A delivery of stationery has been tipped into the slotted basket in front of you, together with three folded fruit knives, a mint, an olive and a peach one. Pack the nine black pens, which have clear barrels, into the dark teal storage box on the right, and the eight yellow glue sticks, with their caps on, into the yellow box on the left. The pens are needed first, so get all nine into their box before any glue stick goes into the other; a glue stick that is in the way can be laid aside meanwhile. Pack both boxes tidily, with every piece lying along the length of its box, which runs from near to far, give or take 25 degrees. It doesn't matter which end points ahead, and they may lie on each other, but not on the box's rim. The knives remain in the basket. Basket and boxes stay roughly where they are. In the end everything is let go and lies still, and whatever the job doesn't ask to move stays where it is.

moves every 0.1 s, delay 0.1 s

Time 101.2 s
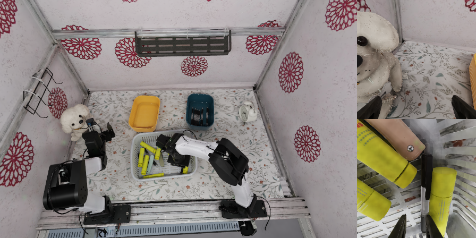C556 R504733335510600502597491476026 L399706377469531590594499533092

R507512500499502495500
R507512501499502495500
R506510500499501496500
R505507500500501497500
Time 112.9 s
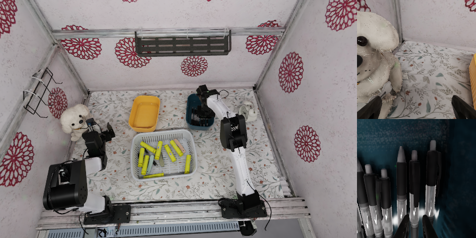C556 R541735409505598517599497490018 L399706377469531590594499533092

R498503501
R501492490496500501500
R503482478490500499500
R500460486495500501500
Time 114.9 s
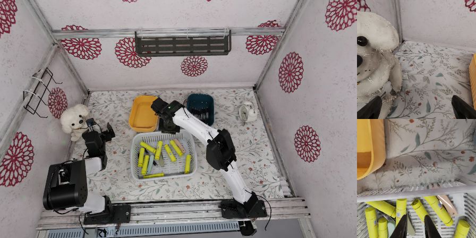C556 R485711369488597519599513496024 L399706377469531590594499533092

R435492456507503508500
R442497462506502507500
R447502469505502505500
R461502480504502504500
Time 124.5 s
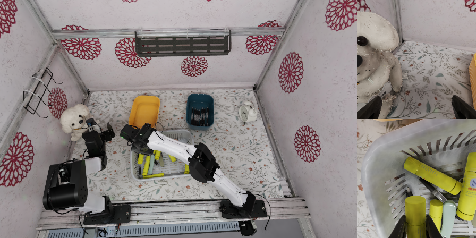C556 R457719349481596522597522487025 L399706377469531590594499533092

R540499500500521491490
R542500500500524492490
R552499498501529491490
R562498495501533490490
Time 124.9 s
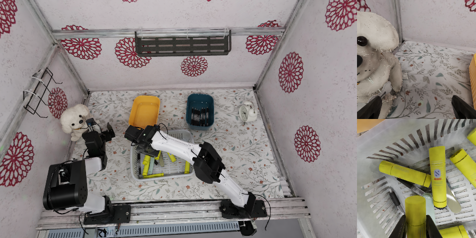C556 R467718347491597523594516469025 L399706377469531590594499533092

R570499494501536489490
R574501494501537489490
R569509495501535489490
R562514495501532489490
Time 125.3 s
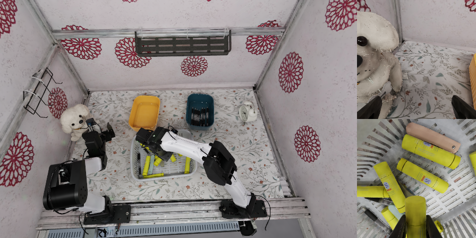C556 R486718343505598521581509441025 L399706377469531590594499533092

R542524499502524490490
R527531502502519492490
R520534503502512493490
R521536502501508492490
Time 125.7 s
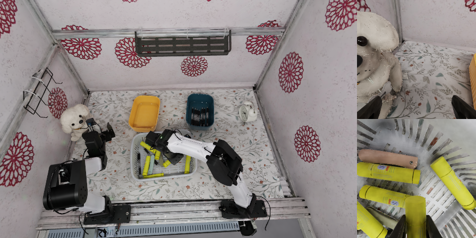C556 R497724342515597518566504425025 L399706377469531590594499533092

R522534501500505491490
R520529501500504491490
R516522502501503492490
R516518502500502492490
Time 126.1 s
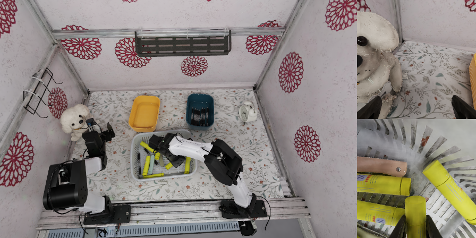C556 R500730341517597517563503422025 L399706377469531590594499533092

R515515503500502492490
R514513503500502491490
R514512503500502491514
R514512502500502491506
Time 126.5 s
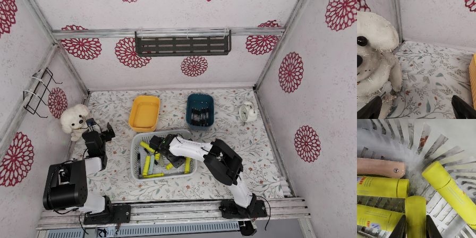C556 R501732341516597518563503422025 L399706377469531590594499533092

R514512502500502491500
R514512502500502491500
R513510501499501492500
R510505500499501494500
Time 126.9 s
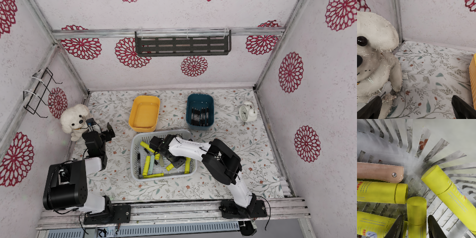C556 R502734342520596518562502422032 L399706377469531590594499533092

R506500499500501497500
R502498499
hold
hold
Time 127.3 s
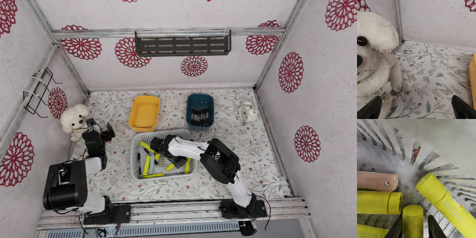C556 R504735342524595518561499421032 L399706377469531590594499533092

hold
hold
R498499500
R498499500
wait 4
R501489497498497499500
R503478493496495497500
R498461494496489500500
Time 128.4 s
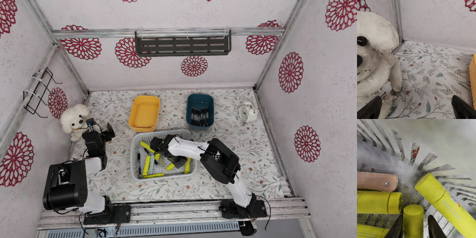C556 R504734342525595517561498421032 L399706377469531590594499533092

R493448494496483505500
R488442494497477510500
R483440493498473514500
R472452492499471514495
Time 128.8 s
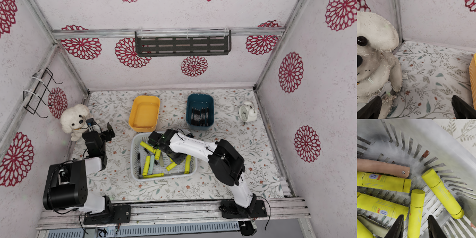C556 R502720342518596519572501430032 L399706377469531590594499533092

R461464492499470514495
R456478492499471512500
R457486491498473511500
R456492493498474511500
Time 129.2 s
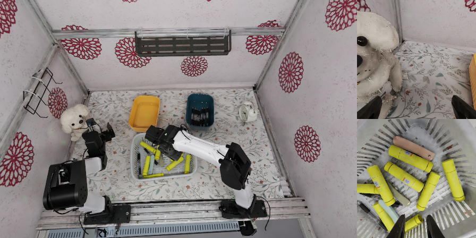C556 R492708340501598522586510451028 L399706377469531590594499533092

R454497495498473512500
R443501494499468514495
R433503492500464517495
R428506491500463518495
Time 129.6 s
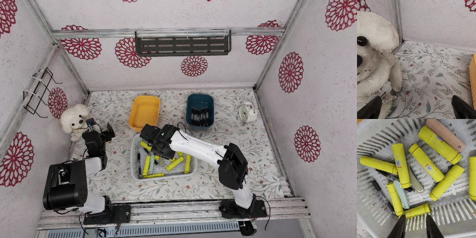C556 R481707339487597518595518473026 L399706377469531590594499533092

R428509491500463518500
R440512492500469515500
R450513493500474512500
R464508494500482509500
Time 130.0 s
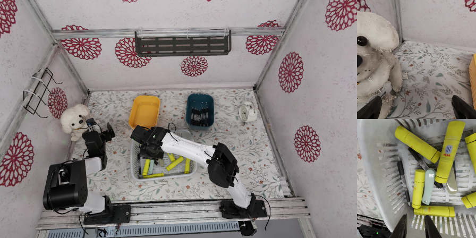C556 R465711336472595510596528501024 L399706377469531590594499533092

R472503496500487508500
R479500497500491507500
R483499498500493507500
R485499498500495506500
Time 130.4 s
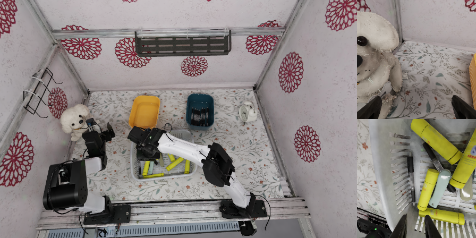C556 R460712335468595506595531510024 L399706377469531590594499533092

R486500499500496506500
R487500499500496505500
R487500499500496505500
R489501499500497504500
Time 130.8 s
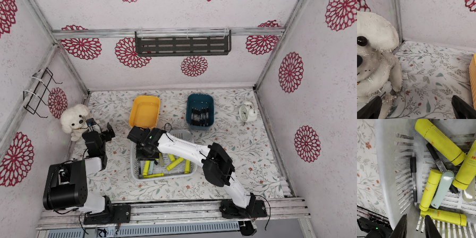C556 R459712335466594506594533512024 L399706377469531590594499533092

R492501499500498503500
R495499499
R497499499
hold
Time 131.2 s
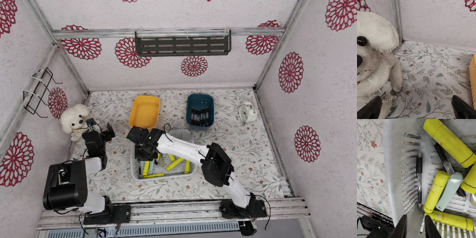C556 R457713335463593505592536514024 L399706377469531590594499533092

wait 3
R501510502502501496500
R501521503503501492500
R497533502503501490500
R496541501503500488500
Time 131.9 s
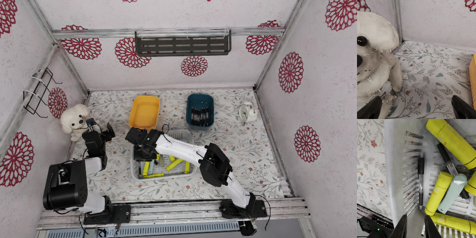C556 R455715335465593506593534515024 L399706377469531590594499533092

R495537502503501490500
R493530503504501493500
R496521505503501496500
R498516506503502498500
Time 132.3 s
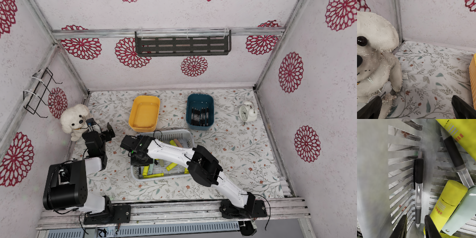C556 R452728334473596506595526517024 L399706377469531590594499533092

R499516507502502498500
R500518506502502498500
R501519505501502497500
R502518504501502497500
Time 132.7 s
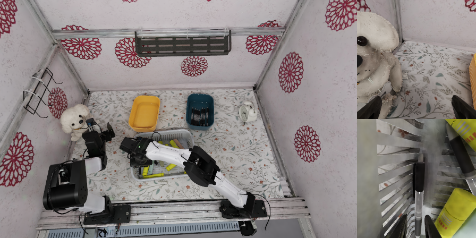C556 R451732335474596507595525517023 L399706377469531590594499533092

R501513504
R501508503
R501504503
R501504503
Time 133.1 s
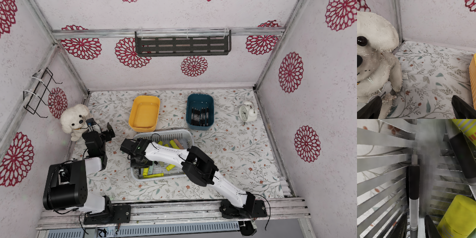C556 R451735335476597507596523517023 L399706377469531590594499533092

R500503503
R500503503
R500503503
R501503502
R501503502
R501503501
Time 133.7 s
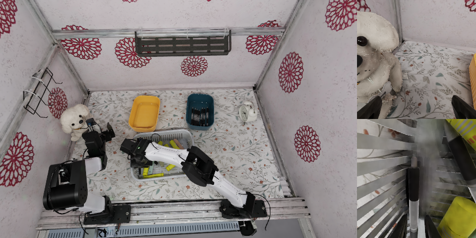C556 R451736335476597508596523516023 L399706377469531590594499533092

R501503500
R501503500
R501503499
R501503499
R501503500
R500504500
R500505500
R500506500
R500505500
R500505500
R500505500
R500505500500500500477
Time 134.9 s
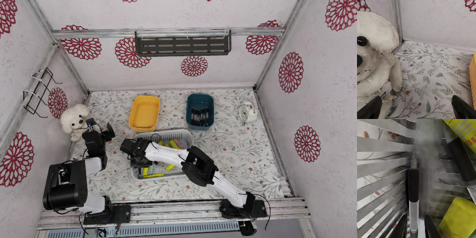C556 R451736336476597509596523516023 L399706377469531590594499533092

R500505500500500500477
R502504499499500498491
R503504498499500498491
R503504498499500498491
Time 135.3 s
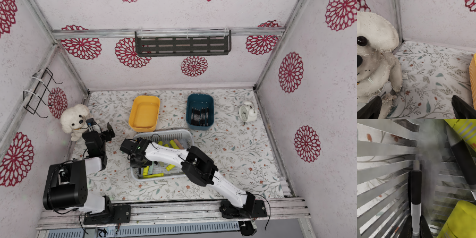C556 R450736336474596509596524516010 L399706377469531590594499533092

R503504498
R503504498
R503504498
R503504498
R503503498
R503504498
R503504498
R503504498
R513496496498500495491
R523489494496499492491
R530476493495500490491
R537464492495501488491
R526444494497501492491
R512426501501502498491
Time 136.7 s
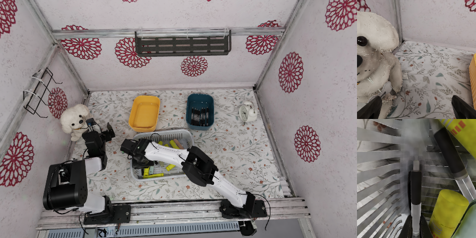C556 R455735334483598506598516515010 L399706377469531590594499533092

R503412508505501505491
R504414511506501508491
R521434519505501504491
R533441530504501502491
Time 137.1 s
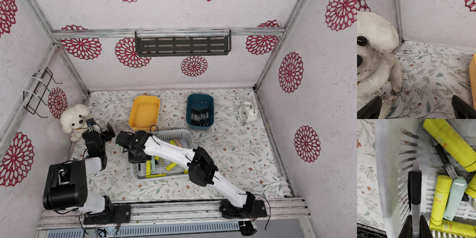C556 R453717335480598509597519515010 L399706377469531590594499533092

R546445548505502502491
R554445559507502504491
R562449561507502504491
R565453558507501503491
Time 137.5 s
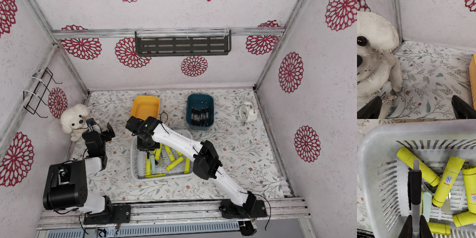C556 R466712350484598510598515510010 L399706377469531590594499533092

R563459556507500503491
R562465553507500503491
R564471551506500502491
R564472551506500502491
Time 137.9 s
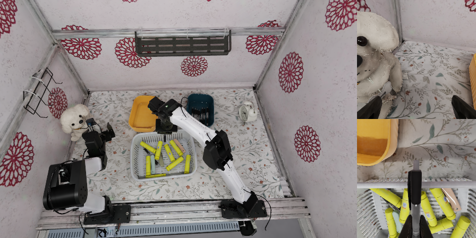C556 R486709371487598513599513504010 L399706377469531590594499533092

R559470558509500504491
R555472563512500506491
R554477563513500506491
R555488561512500504491
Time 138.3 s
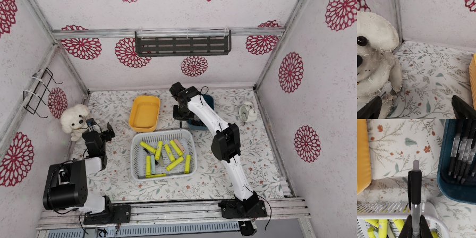C556 R507706391487597520599513499010 L399706377469531590594499533092

R552492556511501503491
R549491554512502504491
R538496540509502503491
R529502528506502502491
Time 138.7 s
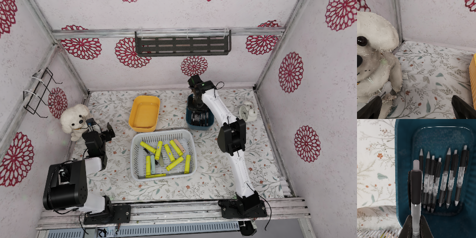C556 R525711408489596526599513493010 L399706377469531590594499533092

R512509522505500502491
R500515521505499502491
R495517516505498502491
R496518511504498502491
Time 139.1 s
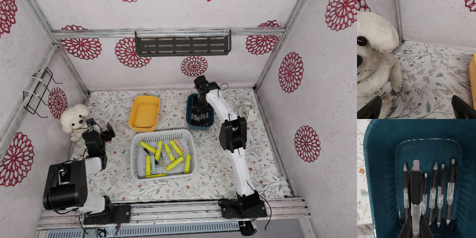C556 R530720414490596527599513490010 L399706377469531590594499533092

R498516504503498502491
R498515502502498502491
R499510501502498502491
R498502502503498502491
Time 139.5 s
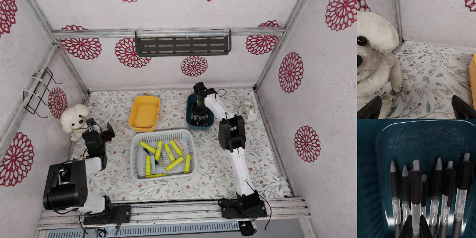C556 R531732413492597523599511490010 L399706377469531590594499533092

R497496503504498502491
R499495501502498501491
R500494500
R502492498
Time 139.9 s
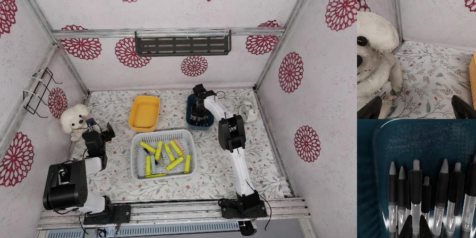C556 R530734413490596525599512491010 L399706377469531590594499533092

R502492499501499501514
R502492498501499501508
R502492498501499501506
R503492496
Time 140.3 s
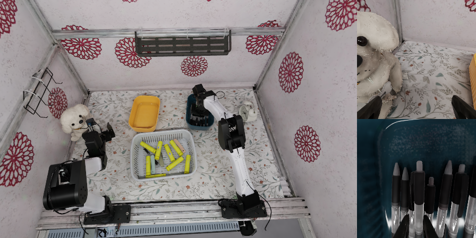C556 R529734414489596525599513492018 L399706377469531590594499533092

R504490496
R504490496
R504489497
R503490498
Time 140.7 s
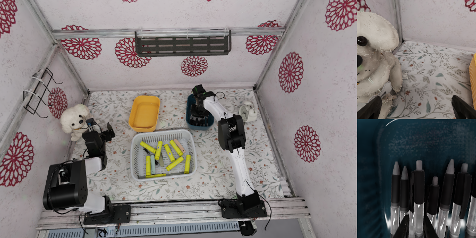C556 R529735413489596525599513492018 L399706377469531590594499533092

R503490500
R501490502
R500490504
R499491505
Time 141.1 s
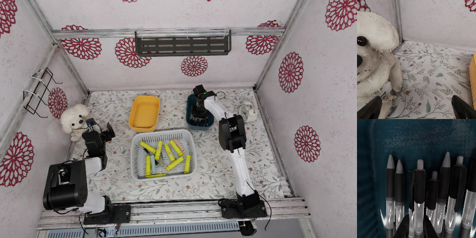C556 R530734411490597523599512492018 L399706377469531590594499533092

R498492505503500501500
R497492506503500501500
R497494506503500501500
R497495505
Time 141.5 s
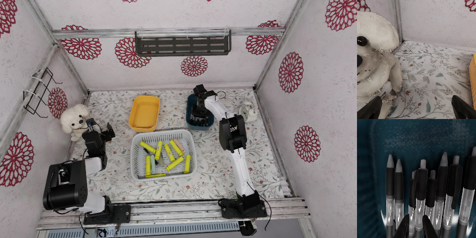C556 R531733411490597523599512492018 L399706377469531590594499533092

R497496505
R497496505
R497496505
R498497503
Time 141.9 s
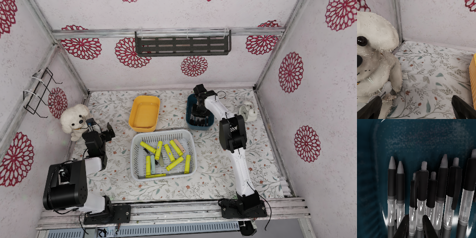C556 R530733412490597524599512492018 L399706377469531590594499533092

R498499502
hold
R499502499
R499502499
R499502499
R500502499
R500502499
R500502499
R500502499
R500502499
R500502499
R504493488494500498500
R507485478490500497500
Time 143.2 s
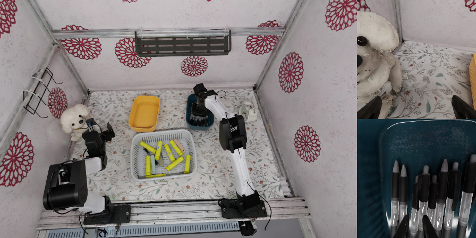C556 R530732413489596525599513492018 L399706377469531590594499533092

R504463488496499498500
R500448501503497500500
R500442501507496501500
R503444495507495500500
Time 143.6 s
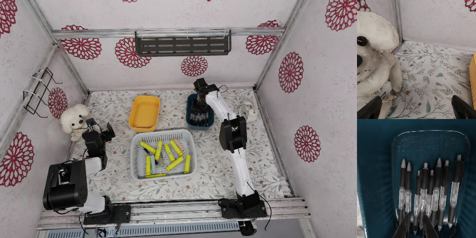C556 R530719413489596527599514493018 L399706377469531590594499533092

R499463478500493497500
R492474472497492495500
R472482473499489494500
R452484475503486494500
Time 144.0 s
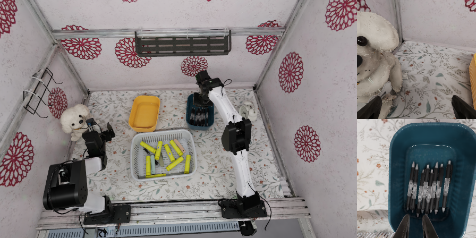C556 R529705410488594531599514498018 L399706377469531590594499533092

R440488462503482494500
R440489449503481493500
R445491442503482493500
R447492446505483493500
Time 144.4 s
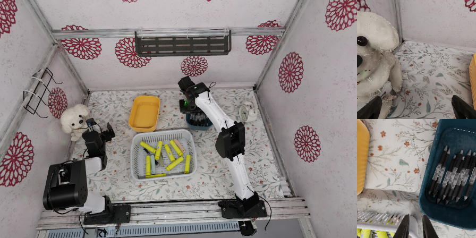C556 R510703395487595529598508518018 L399706377469531590594499533092

R445498451506483494500
R444505452506483494500
R444512451506483494500
R444514452506483494500
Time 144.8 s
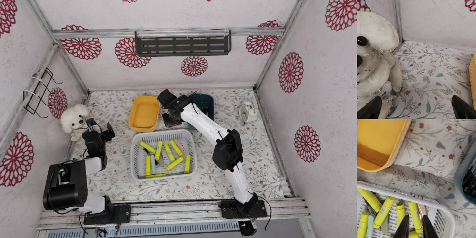C556 R490701376485594530592503538018 L399706377469531590594499533092

R446517452506484494500
R448520453506484494500
R456527459504486493500
R464534465503488492500
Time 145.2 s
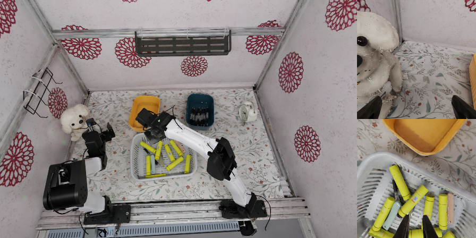C556 R471702357480593532582498557018 L399706377469531590594499533092

R475536477502492492500
R481532486502494493500
R489522495502497495500
R494517501502498496500
